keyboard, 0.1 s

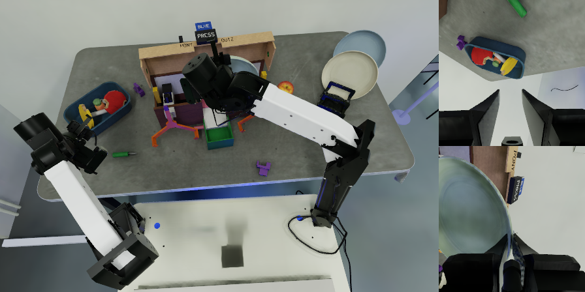R 0 457 503, 2 33 94, -19 -93 32, 5. L -416 596 351, -30 71 64, -63 36 -69, 30. Camera 819, -1 88 47, 100 1 0

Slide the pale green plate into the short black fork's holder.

R> a11 f7 s11 k1 q1 x5 L> x1
